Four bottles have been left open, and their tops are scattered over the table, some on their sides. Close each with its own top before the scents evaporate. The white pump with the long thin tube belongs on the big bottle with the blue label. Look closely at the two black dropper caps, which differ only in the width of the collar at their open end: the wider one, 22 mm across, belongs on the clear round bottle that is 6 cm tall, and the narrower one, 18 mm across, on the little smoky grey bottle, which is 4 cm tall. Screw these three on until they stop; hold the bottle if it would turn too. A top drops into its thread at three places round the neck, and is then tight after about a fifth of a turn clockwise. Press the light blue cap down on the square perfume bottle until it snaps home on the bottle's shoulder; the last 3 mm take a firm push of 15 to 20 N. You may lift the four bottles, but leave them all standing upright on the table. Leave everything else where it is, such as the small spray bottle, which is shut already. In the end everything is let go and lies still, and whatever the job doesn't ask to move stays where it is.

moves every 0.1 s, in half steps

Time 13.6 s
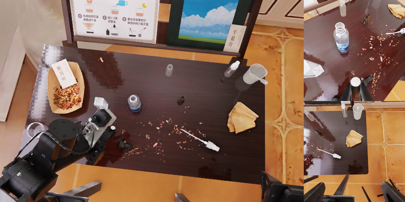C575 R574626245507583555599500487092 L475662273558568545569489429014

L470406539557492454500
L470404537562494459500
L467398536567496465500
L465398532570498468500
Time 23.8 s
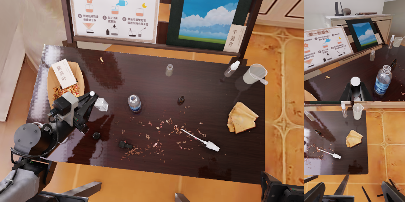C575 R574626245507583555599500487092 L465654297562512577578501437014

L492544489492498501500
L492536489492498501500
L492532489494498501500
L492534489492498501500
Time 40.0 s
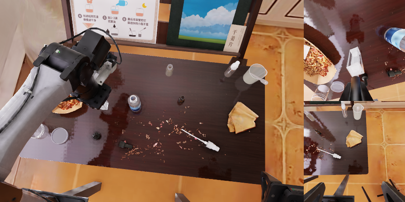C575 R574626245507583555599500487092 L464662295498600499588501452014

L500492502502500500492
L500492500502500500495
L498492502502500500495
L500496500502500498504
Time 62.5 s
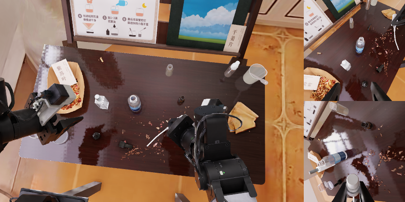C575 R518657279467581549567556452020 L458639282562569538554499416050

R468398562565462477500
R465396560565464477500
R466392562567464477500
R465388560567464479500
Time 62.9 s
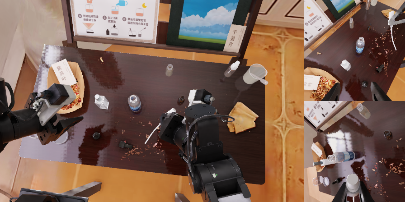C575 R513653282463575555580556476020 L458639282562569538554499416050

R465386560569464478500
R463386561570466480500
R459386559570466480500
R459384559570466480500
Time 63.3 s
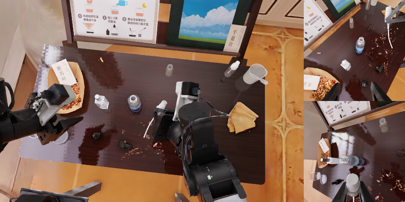C575 R507647286459567561586551502020 L458639282562569538554499416050

R459384559570466480500
R455384556570466482500
R448388553570464484500
R443390546569462487500
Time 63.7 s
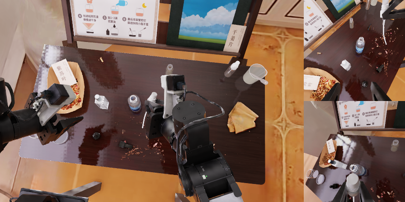C575 R501641290454558567588539527020 L458639282562569538554499416050

R440386542567460491500
R446388539564464494500
R450388539562470494500
R455392536560474496500
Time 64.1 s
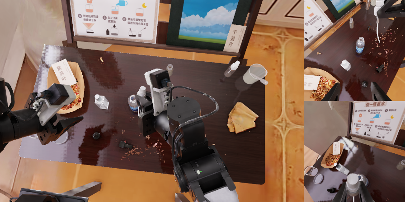C575 R495636292447550568584528546020 L458639282562569538554499416050

R457394535558476496500
R461394535558478496500
R461394533558478496500
R457390531562476496500
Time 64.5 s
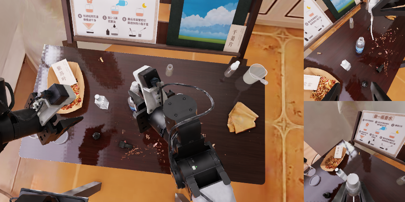C575 R492633295442543569580516557020 L458639282562569538554499416050

R455386532564476495500
R456394530560478494500
R462402527554480495500
R473420519540486497500
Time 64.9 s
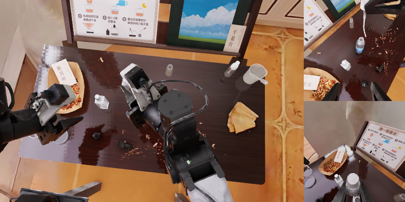C575 R487630297438537569575503566020 L458639282562569538554499416050

R480436513531490501500
R483448509521492503500
R485456507516494501500
R487458508517494503500
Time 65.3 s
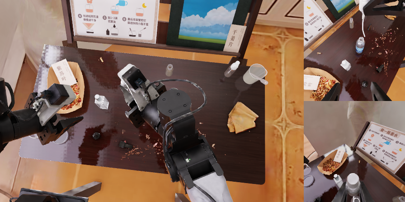C575 R487631297437537568574501567020 L458639282562569538554499416050

R487462506514494502500
R489468506512494502500
R488472504508496501500
R490470504510496500500
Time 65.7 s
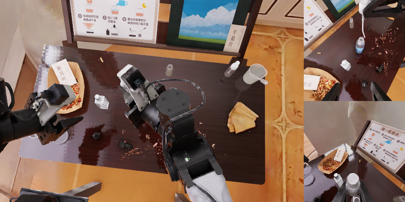C575 R486632297437539568574501568020 L458639282562569538554499416050

R495470507510498500500
R500468512511502502500
R503468516511504502500
R501468516511504502500
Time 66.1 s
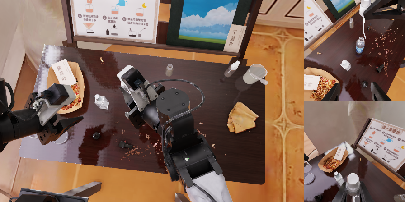C575 R487633297437540567574502568020 L458639282562569538554499416050

R500466514511504502500
R500464514512504502500
R501462516512504502500
R501462516512504502500
R501462516513504504500
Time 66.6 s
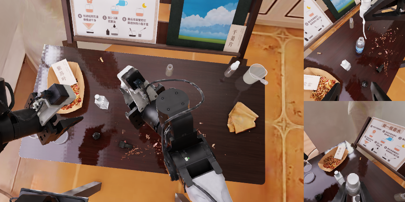C575 R487633297438541567574502568020 L458639282562569538554499416050

R501460516513502504500
R501460516515502504500
R501460516515504504500
R498460514515502504500
R498460514515502504500
R501460516515504504500
R498460514515502504500
R500500500500500500500
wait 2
R498492502
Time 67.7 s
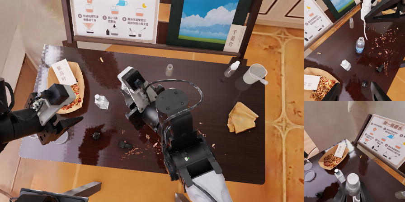C575 R487635296438543566574503568020 L458639282562569538554499416050

R499488504
R499488504
R499488504
R499492504
R500496502502500500500
R500498500
R500494502
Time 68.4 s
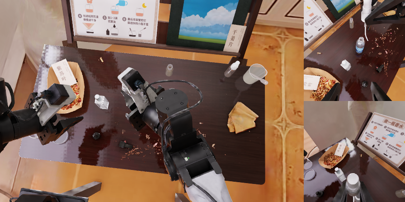C575 R487636296438544565574504568020 L458639282562569538554499416050

R501490504
R501490504
R499488504
R499488504
R499488504
R499488504
R499488504
R499488504
R499488504
R499488504
R499488504
R499488504
R499488504
R499490504
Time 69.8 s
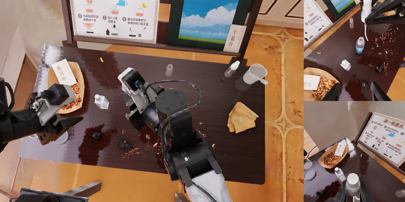C575 R487636296438544565574504568020 L458639282562569538554499416050

R498492502
R498494502
R500496502
hold
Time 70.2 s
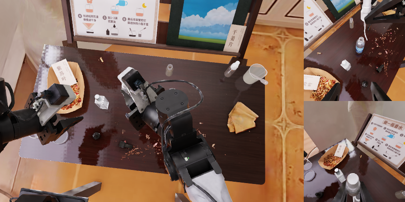C575 R487635296438543566574503568020 L458639282562569538554499416050

hold
R498490502
R499482506504500501500
R503460518513502504500
R505438532522504509500
R504438534524502508500
R504442534523502506500
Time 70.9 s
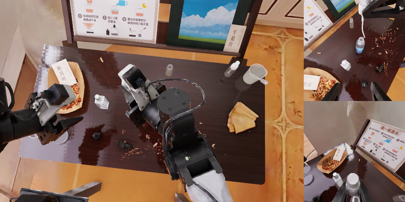C575 R487632298438538568574501567020 L458639282562569538554499416050

R502464526517502505500
R501478516512500502500
R500490512509500503500
R501500506502500500500
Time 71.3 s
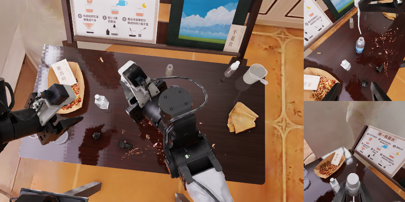C575 R487629300437533570574498567020 L458639282562569538554499416050

R500510500
R501518496494500499500
R501518496494500499500
R501516496494500499500
R501516496494500499500
R501516496494500499500
R501516496494500499500
R501516496494500499500
R501516496494500499500
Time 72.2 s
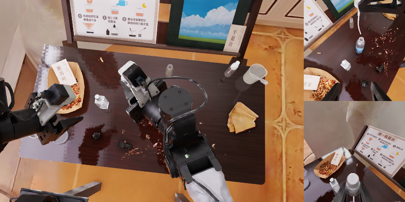C575 R487630300437534570574498567020 L458639282562569538554499416050

R501514496494500499500
R500510498
R500508498
R500508498
R500508498
R500508498
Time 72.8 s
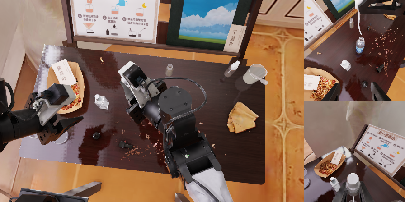C575 R487631300438535570574499567020 L458639282562569538554499416050

R500506498
R500504498
hold
hold
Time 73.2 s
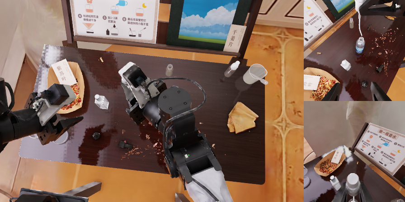C575 R487632299438536570574499567020 L458639282562569538554499416050

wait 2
R500502500502500502500
R500506498
R493514495505498503500
R487514494505498507500
R489514498507498507500
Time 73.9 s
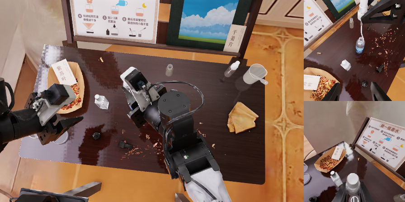C575 R487637298438538568574501567020 L458639282562569538554499416050

R488514502509498507500
R499514506511500504500
R508516511511504504500
R510514509513504504500
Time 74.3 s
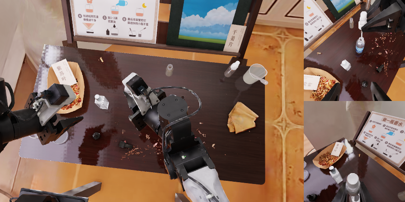C575 R488644297438539568575502567020 L458639282562569538554499416050

R509514507513504504500
R509516507513504504500
R510516509513504504500
R508502513515504504500
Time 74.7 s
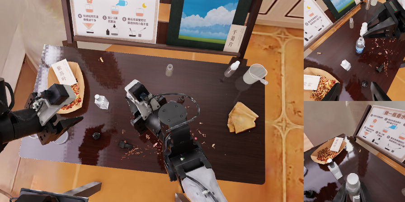C575 R488651295438540568575503566020 L458639282562569538554499416050

R508498513515504504500
R509492515515504504500
R508496513515504504500
R508494513513504504500
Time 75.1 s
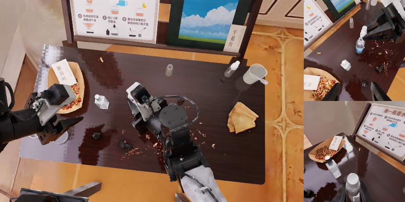C575 R489654295438539569575502566020 L458639282562569538554499416050

R508494511513504504500
R508492513513504504500
R508494513511504502500
R506498511511504502500
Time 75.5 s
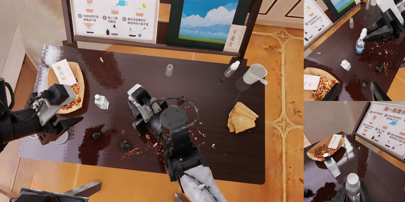C575 R489657295439538569575502566020 L458639282562569538554499416050

R504492512512502502500
R502488510514500502500
R502482510514500502500
R502478510512500500500
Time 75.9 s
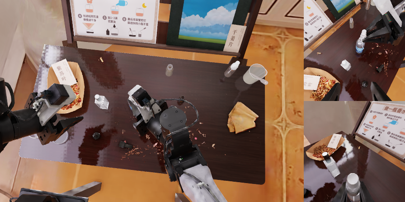C575 R489658295439538569575502566020 L458639282562569538554499416050

R502480510512500500500
R501482508510500500500
R501480508510500500500
R501480508510500500500
R501480508510500500500
R501480508510500500500
R501480508510500500500
R501482508510500500500
R501482508510500500500
R503486508508502501500
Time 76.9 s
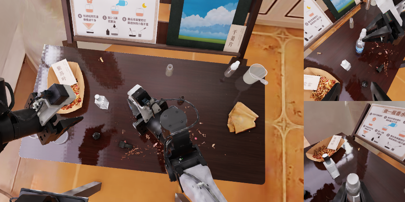C575 R489657296438536570575500566020 L458639282562569538554499416050

R503488506506502501500
R503490506
R503492504
R503494504
R503494504
R503494504
R503494504
R505496503
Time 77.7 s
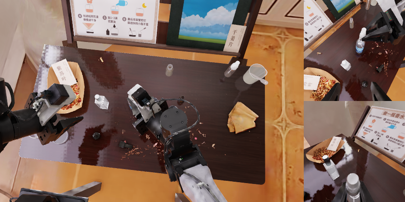C575 R489656296438535571575500566020 L458639282562569538554499416050

R505496503
R503496504
R504496501
R505498503
R505498503
R505496503
R504498501
R504498501
R504498501
R504500501504500497500
R504502501
R502510502
R502518500
R502520500
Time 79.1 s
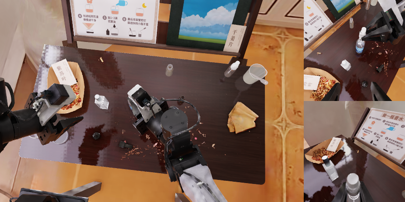C575 R489656296438534571575498566020 L458639282562569538554499416050

R502524500
R500522502
R500520502
R500522500
